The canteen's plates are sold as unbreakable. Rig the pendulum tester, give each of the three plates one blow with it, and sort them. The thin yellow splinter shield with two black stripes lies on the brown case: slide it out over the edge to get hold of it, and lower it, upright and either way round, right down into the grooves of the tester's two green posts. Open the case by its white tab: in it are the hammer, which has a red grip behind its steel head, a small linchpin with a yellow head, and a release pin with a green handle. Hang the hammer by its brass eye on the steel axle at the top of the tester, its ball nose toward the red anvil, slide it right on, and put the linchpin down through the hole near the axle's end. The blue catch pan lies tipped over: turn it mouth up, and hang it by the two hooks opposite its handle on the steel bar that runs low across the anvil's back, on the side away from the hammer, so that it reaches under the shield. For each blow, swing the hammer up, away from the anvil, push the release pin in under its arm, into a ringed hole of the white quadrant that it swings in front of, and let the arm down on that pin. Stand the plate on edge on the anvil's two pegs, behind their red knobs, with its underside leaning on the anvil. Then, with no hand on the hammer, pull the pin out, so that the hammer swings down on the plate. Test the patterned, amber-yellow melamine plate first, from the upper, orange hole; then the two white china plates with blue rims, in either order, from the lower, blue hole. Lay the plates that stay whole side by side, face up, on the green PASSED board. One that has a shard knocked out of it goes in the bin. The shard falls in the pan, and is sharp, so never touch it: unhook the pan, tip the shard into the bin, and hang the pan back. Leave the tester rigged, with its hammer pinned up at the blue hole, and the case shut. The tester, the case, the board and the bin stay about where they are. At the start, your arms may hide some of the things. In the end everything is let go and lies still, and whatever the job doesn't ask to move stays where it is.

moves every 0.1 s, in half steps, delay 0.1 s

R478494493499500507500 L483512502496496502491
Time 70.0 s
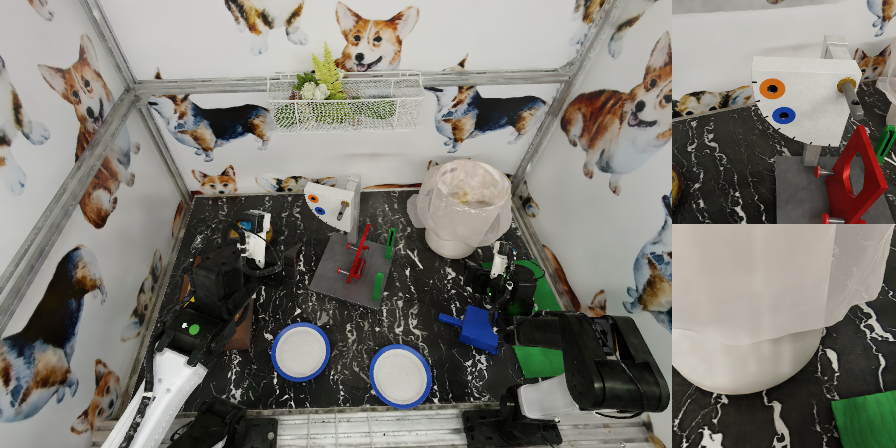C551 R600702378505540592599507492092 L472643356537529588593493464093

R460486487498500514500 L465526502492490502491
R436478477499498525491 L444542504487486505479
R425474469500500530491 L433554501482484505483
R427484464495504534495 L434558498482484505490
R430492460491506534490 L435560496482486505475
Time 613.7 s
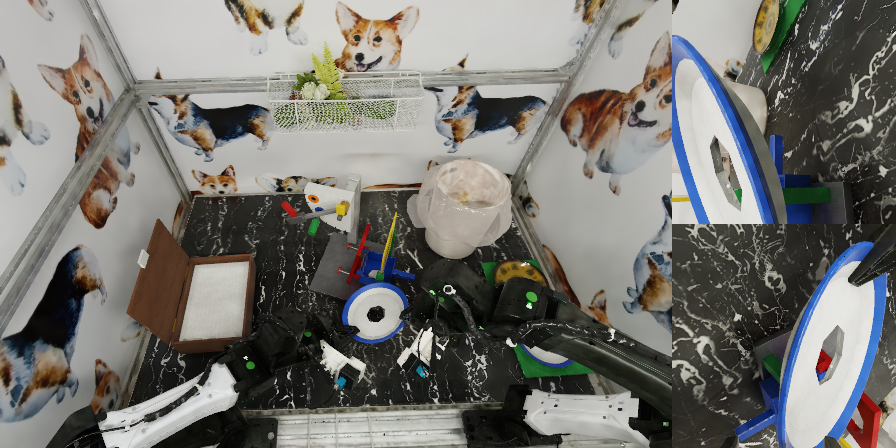C551 R536667323456584531425447538035 L511681323584539538481587453004

R489524506
R489522506
R491522505
R491522505
R491522505
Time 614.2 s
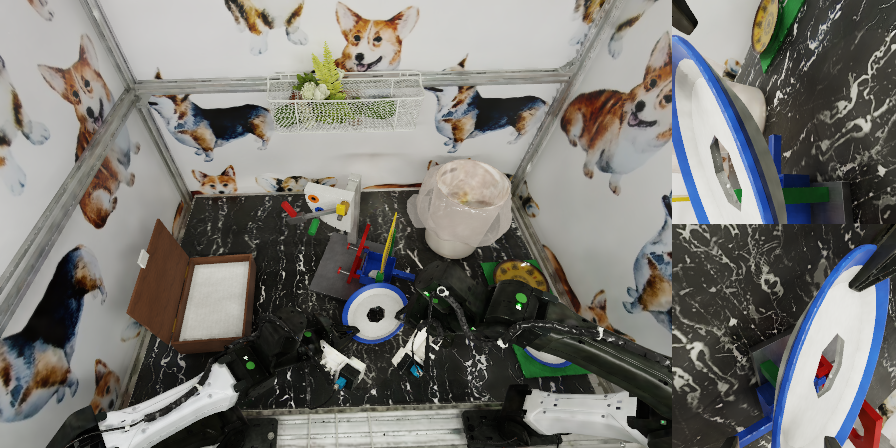C551 R534669324455584531425446538035 L511682323584539538481586453004

R495518503
R496516502
R498514501
R500512500
R500514500
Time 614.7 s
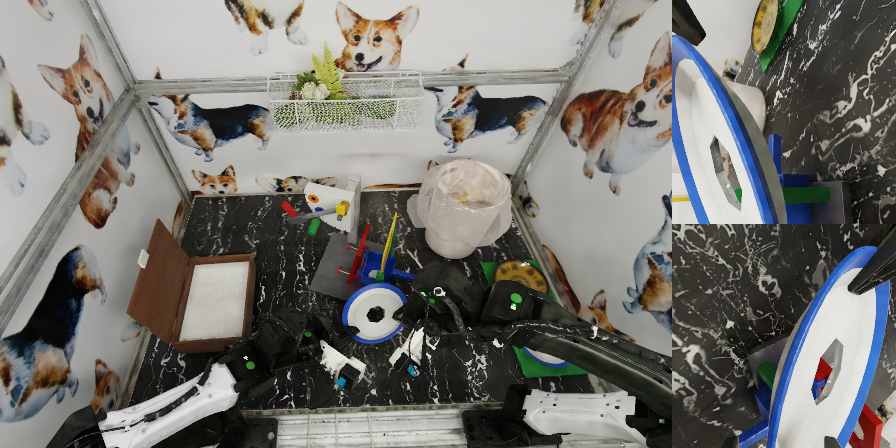C551 R533670324455584531425446538035 L511682323584539538481586453004

R500514500
R500514500
R502514499
R502514499
R502512499
R500508500
R500508500
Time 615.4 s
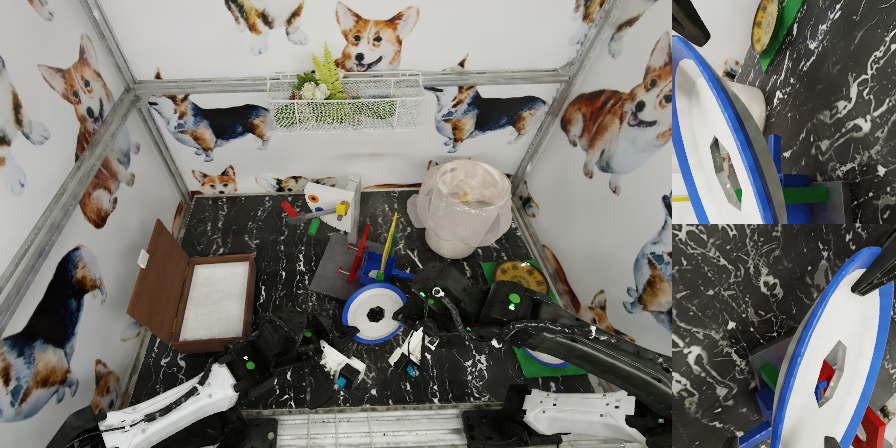C551 R533671324456584531425446539035 L511682323584539538481586453004

R500506500
R502506499
R502506499
R502504499
R500504500
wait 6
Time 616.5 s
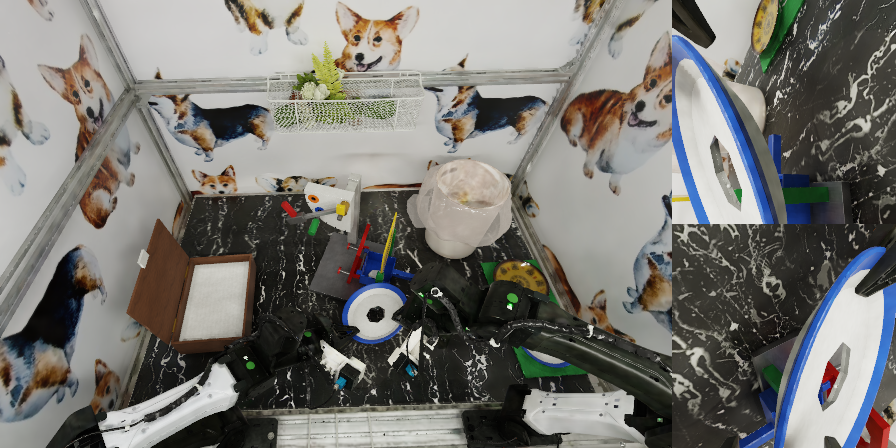C551 R533672324456585530425447540035 L511682323584539538481586453004

hold
R502502499500500500465
R502502499502500499465
R502500499502500499485
hold
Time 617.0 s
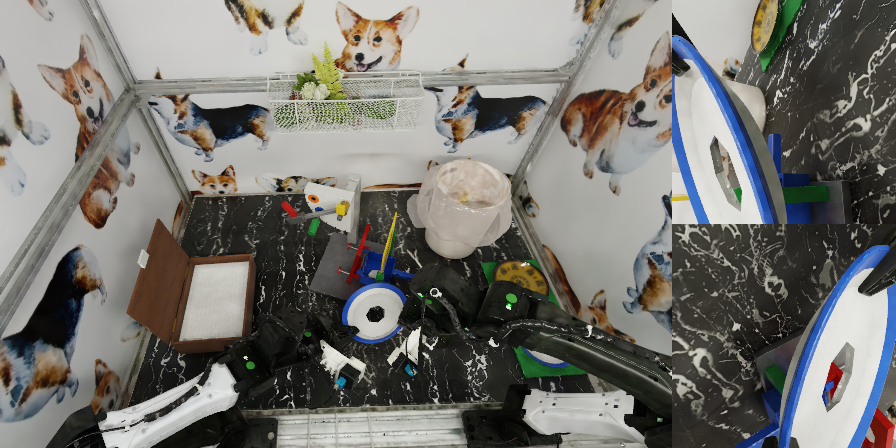C551 R533672324457585530426447541004 L511682323584539538481586453004

hold
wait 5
L500500500500500500536
L500500500500500500536
L499502498498500501525
R498496501 L499506498
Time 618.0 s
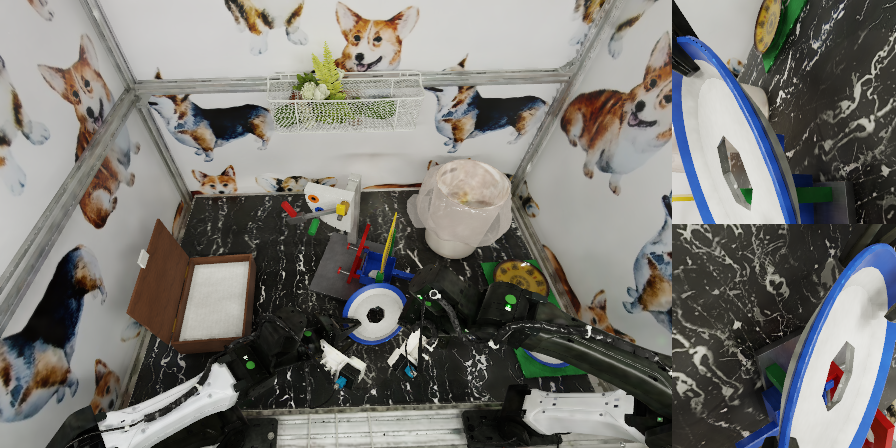C551 R533672324457585531425448539004 L511681323584538538482587454039

R497496499 L498508496
R497496499 L498510496
R497496499 L496510497
R497496499 L497510499
R497496499 L497510499
R497496499 L497510499
R498496501 L496512497
R498496501 L496514497
R498496501 L495514498
R498496501 L495514498
R498496501 L486508494
R499496503 L474504489
R498496501 L462500484
R500496500 L455502478496500505500
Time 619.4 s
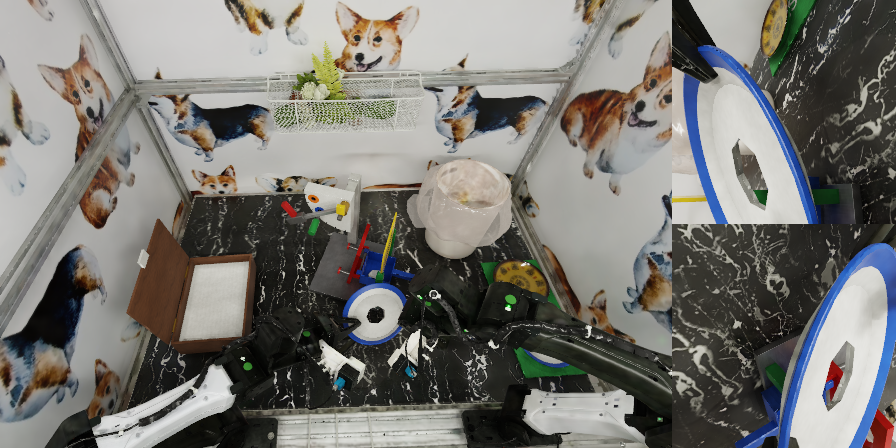C551 R533672324457585531424448539004 L510677322585535539484588456039

R498496501 L453512479493502508500
L458516479494502510500
L459520490488496508500
L457520500485490506500
R502486504497506506497 L442512514478478500500
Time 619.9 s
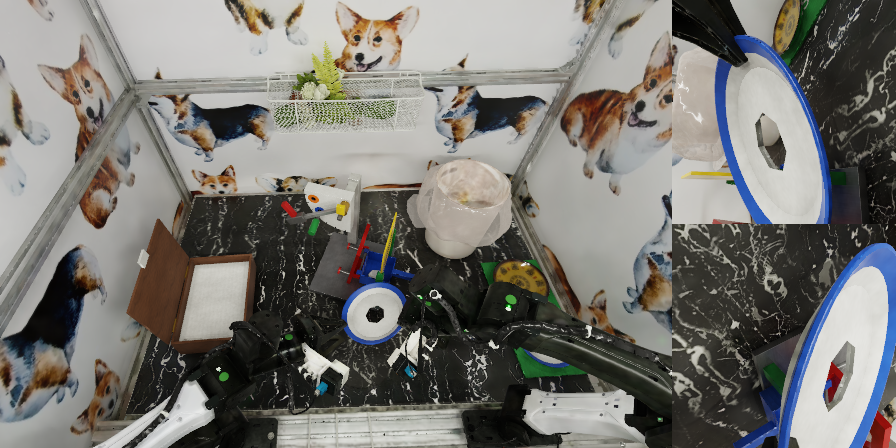C551 R533672324457585531425447539004 L502674321585533541487589456039

R503476505496510513497 L431506523472468494500
R503456510491518527497 L422502523468462490500
R502434512490526537497 L422504518465462489500
R501420515487530545497 L422510516462462488500
R498414514487532549497 L423512513461462486500
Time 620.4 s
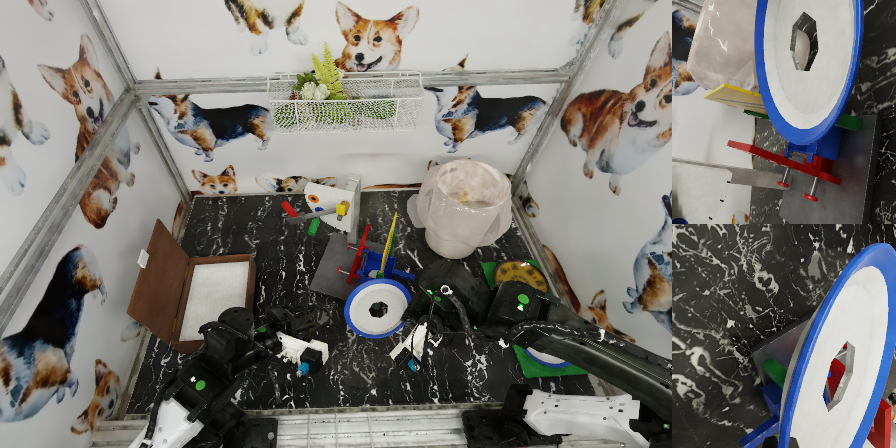C551 R535666325451580533436441548004 L488668328575531559507584446039

R499416516486532550497 L426512509463460485500
R499414516484532551497 L428510508464460483500
R499412521485532553497 L429508507466460482500
R501410520485532553497 L428508508466460482500
R504412521485532553497 L429508507466460482500
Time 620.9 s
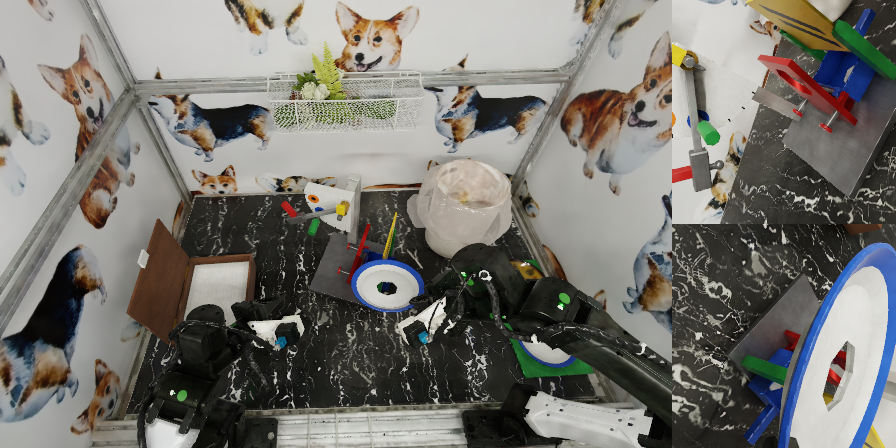C551 R538654328440570539465433565004 L472664333558533575534574442039

R505412522487534552497 L430508505467460479500
R506416529486534550497 L432508504468460478500
R508420532486534550497 L431512506467460476500
R510426537485536549497 L431514506467460476500
R511428539485536549497 L429512507468460474500
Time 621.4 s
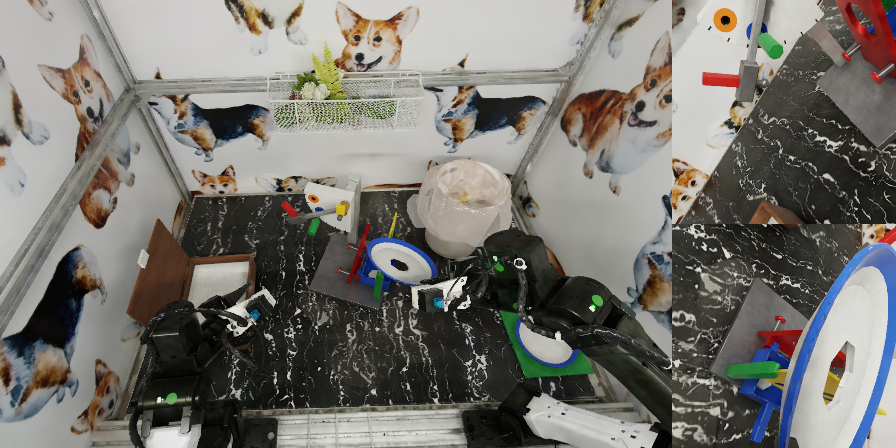C551 R542644333435559548498436577004 L456659336537536586559562449039

R512430541485536549497 L430512505470462473500
R514432545485536549497 L429510506474462471500
R514436549486536548497 L428510504474462468500
R516438553486538546497 L428508504476462467500
R516442557486538546497 L427506502478462466500
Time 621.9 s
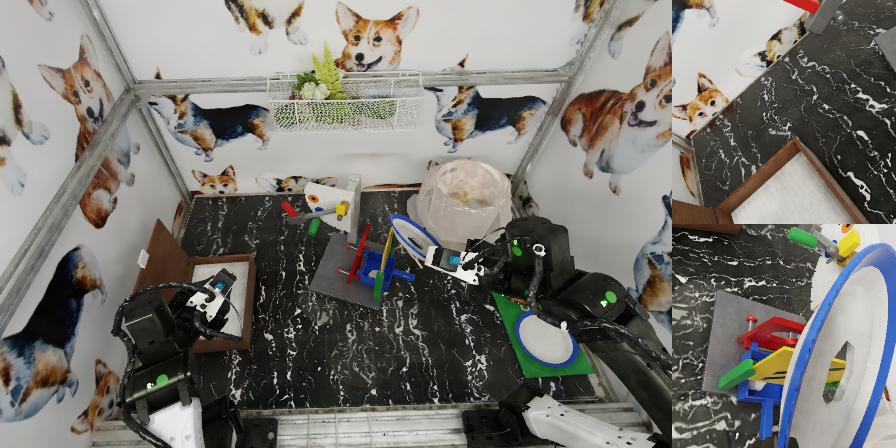C551 R548639341437552558532450580004 L438656339515542590580548464039

R517444559485538544497 L427504502478462466500
R510452545493526535497 L454512499483476473500
R510452545493524535497 L453512500483476471500
R514450549493526535497 L445512502483472468500
R511454544496522531497 L453510500486476473500
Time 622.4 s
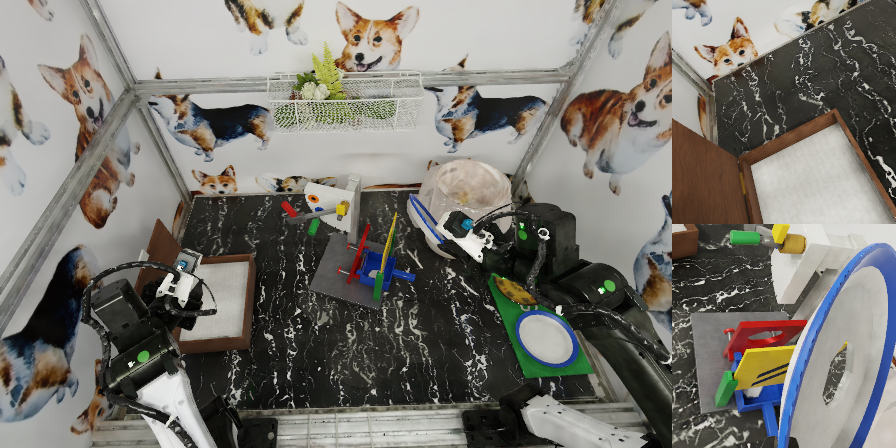C551 R552636349442549565556467576004 L425653341502547588592533481039

R513454547497524533497 L448512504487476471500
R516454548496526536497 L441514504485472467500
R514454545498522530497 L452508503488476472500
R518452552497524533497 L443514507487476471500
R520450555496526536497 L438518507483472468500
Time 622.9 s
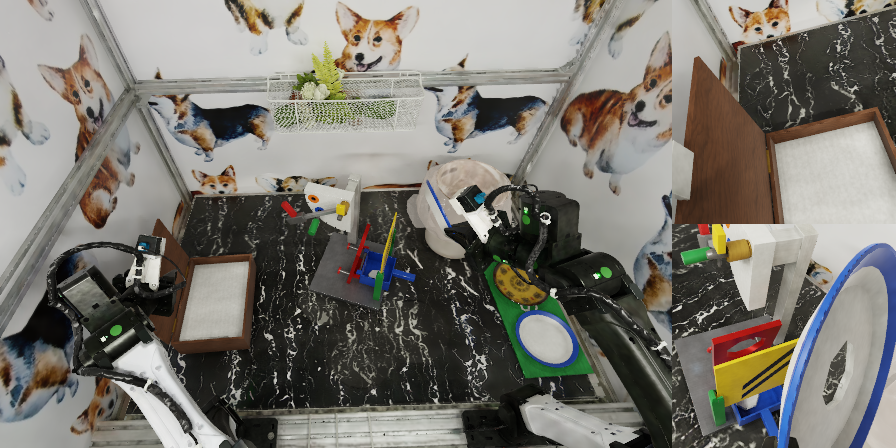C551 R556634356446548569572483567004 L413653345495552585598519494039

R528446562494532541497 L422514511483468468500
R530446566494534544497 L419516513482466466500
R530444566494532548497 L429528507483468468500
R531444565494532548497 L443528503485472472500
R531442565495532550497 L468522494490480480500
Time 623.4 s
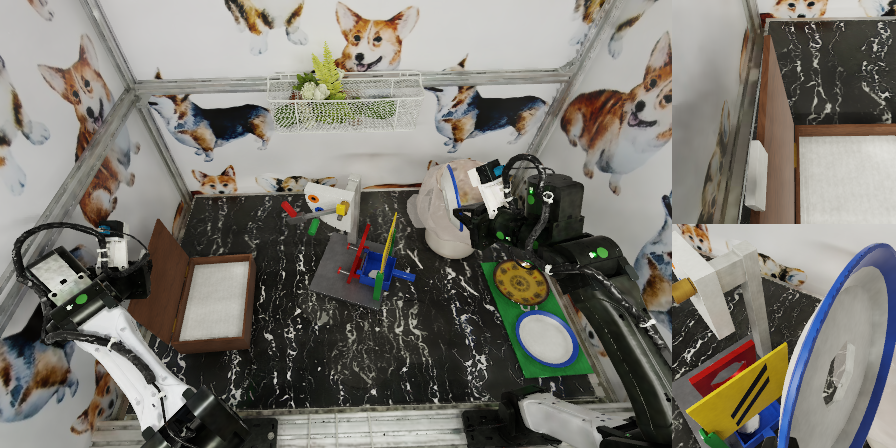C551 R562631367453546576587507549004 L397652350490559580599503510039

R531440563496532549497 L484520490491486487500
R530440561496530549497 L497522486493492490500
R532440562497530551497 L499520485491494491500
R532442562496530549497 L500520487492494493500
R531444560498528548497 L500520487492494493500
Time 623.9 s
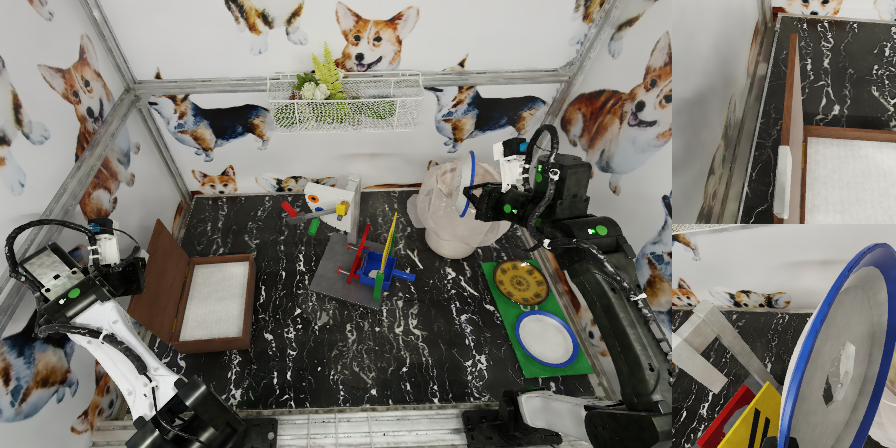C551 R569627377459543581590535527004 L395652350489559580599500514039

R530448559497528547497 L500520487492496493500
R531450556499528546497 L500520487492496493500
R533452555498528544497 L501520488492496493500
R533454555498528544497 L501520488493496495500
R536458556500528543497 L501520488493496495500
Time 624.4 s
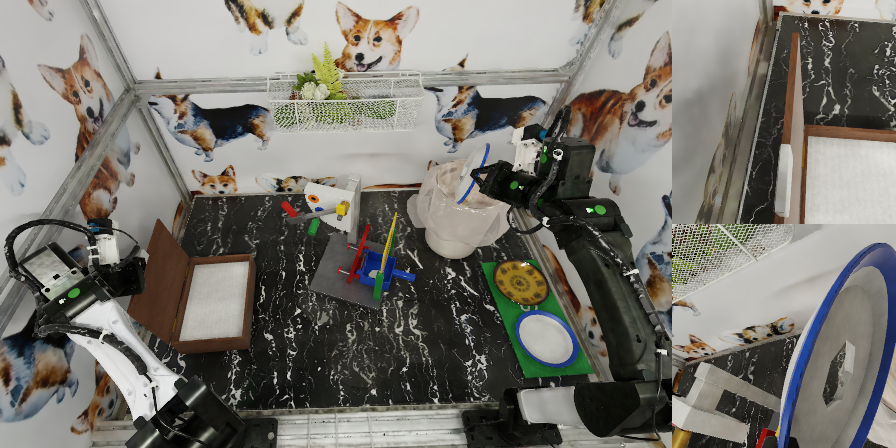C551 R574624386464541584581558506004 L395652350488560579599500515039

R538462555499528541497 L501520488493496495500
R538468557498530539497 L501520488493496495500
R539468558498532539497 L501520488493498495500
R541472558498532539497 L501518488495498494500
R546476557497534538497 L502516490495498494500
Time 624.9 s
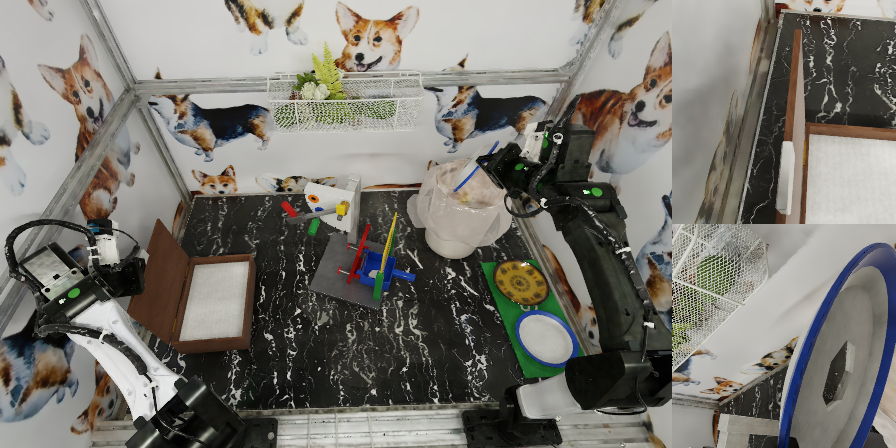C551 R579624395469541585565575487004 L395653350488561579599499516039

R548480558497536538497 L503516492495498496500
R546480555498534535497 L503514494495500496500
R540480542500526527497 L502514495495500496500
R537482537501524524497 L503514494495500496500
R534482532501522520497 L502514495495500496500
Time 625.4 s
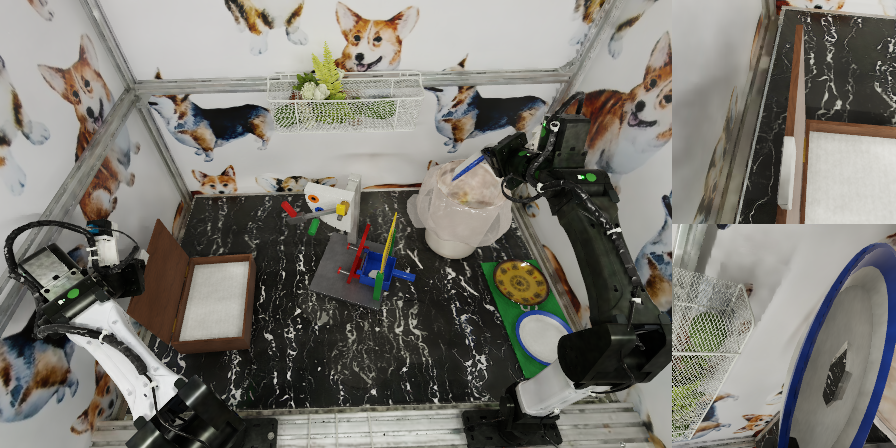C551 R584625403475543587546584472004 L395653349488561578599499516039

R532484531502520517497 L502514495
R532486531503520514497 L502512495
R529488525504516512497 L502512495
R529488525503516510497 L502512495
R531484525503516510497 L502512495
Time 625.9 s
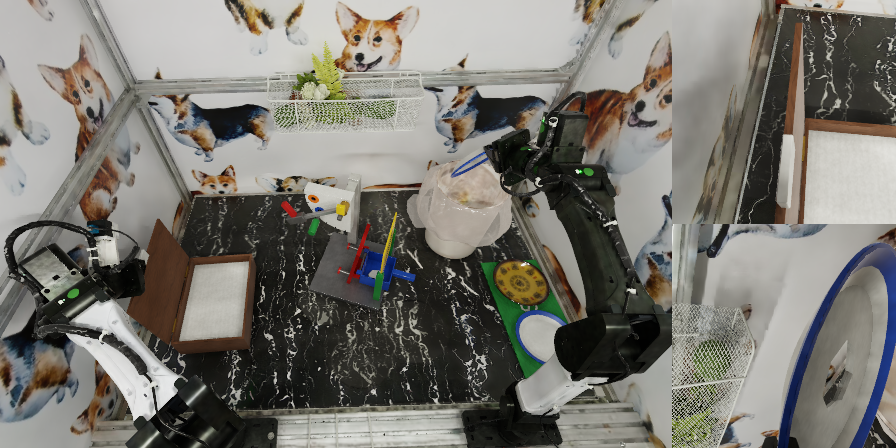C551 R586626406478544587535587465004 L395653349488561578599499516039

R532484526504516512497 L500512496
R530486523505514509497 L500510496
R524488517505510504497 L500510496
R521486514507508501497 L500510496
R518482513507506501497 L501510497
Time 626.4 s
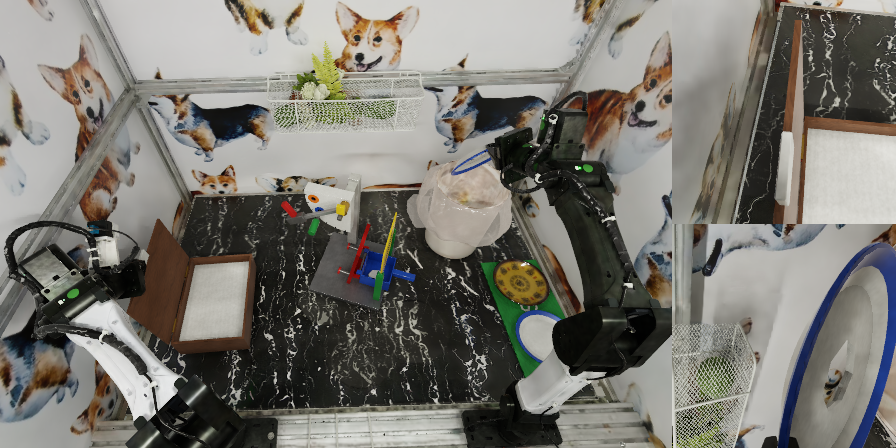C551 R588627407480545587529588462004 L395654349488562578599498516039

R518482513508506498497 L501510497
R518482513508506498497 L501510497
R518482513508506498497 L501510497
R516482514508504498497 L499510498
R516482514508504498497 L501510497
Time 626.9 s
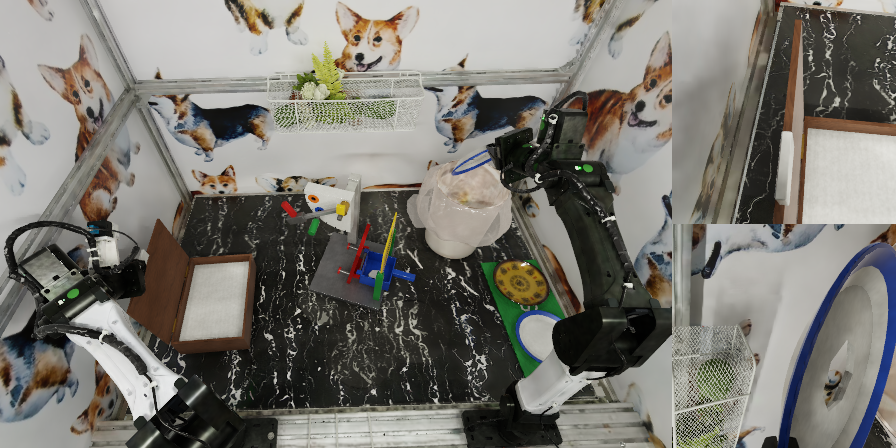C551 R588626408481545587529588462004 L396654349489562578599498516039

R516482514508504498497 L499508498
R516482514508504498497 L499508498
R516482514508504498497 L499508498
R516482514508504498497 L499508498
R514484511508504498497 L499508498
R511488508506504499497 L499506498
R505490506506502499497 L501506497
R503490505 L501506497
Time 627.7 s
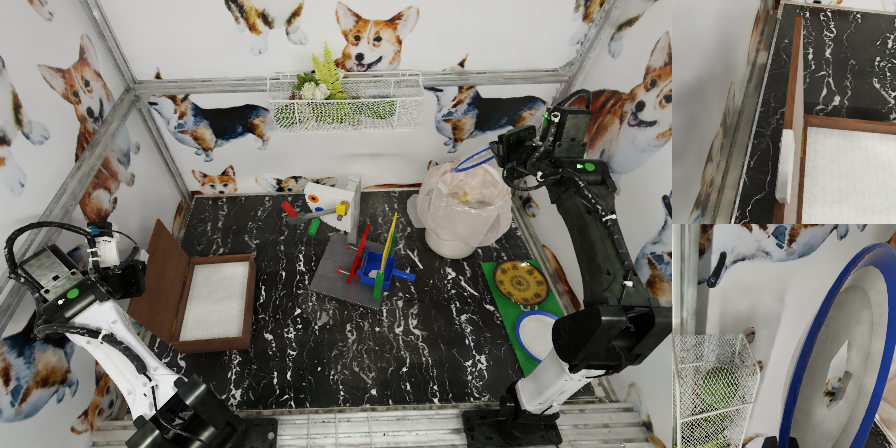C551 R590625409483543588528588462004 L395654349489562578599498516039

R503490505 L502506499
R502492504 L500506500
R502492504 L500506500
R502492504 L500506500
R502492504 L500506500
R502492504 L500506500
R502494504 L500504500
R501496502 L502504499
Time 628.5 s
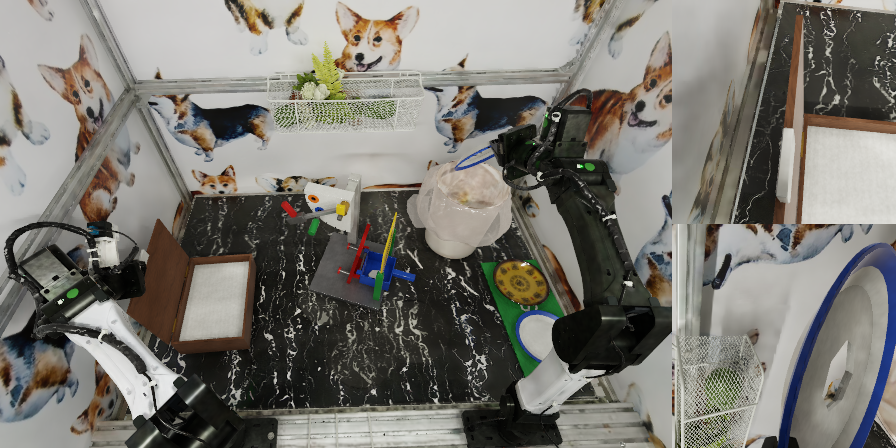C551 R590624409483542589528589464004 L395654349489562577599497516039

L502504499
hold
hold
hold
R502504499
R502504499
